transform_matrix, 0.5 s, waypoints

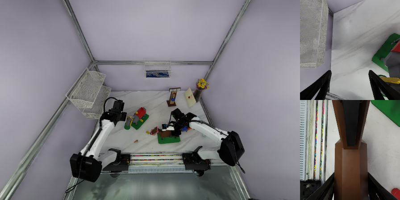R 176 -110 113, -5 40 -91, 100 6 -3, 62. L 289 313 202, 56 29 -78, 0 -94 -35, 85. Camera -125 63 892, 63 -2 -77, -1 -100 1
right matrix: -0.045 0.998 -0.050 0.176 0.913 0.062 0.404 -0.110 0.406 -0.028 -0.913 0.113; gripper: 0.062
left matrix: 0.830 -0.003 0.558 0.289 -0.196 -0.938 0.287 0.313 0.523 -0.347 -0.779 0.202; gripper: 0.085

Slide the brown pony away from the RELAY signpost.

right matrix: -0.139 0.986 -0.090 0.157 0.849 0.166 0.501 -0.097 0.509 -0.007 -0.861 0.117; gripper: 0.021
left matrix: 0.829 -0.002 0.559 0.289 -0.195 -0.938 0.286 0.313 0.524 -0.346 -0.778 0.202
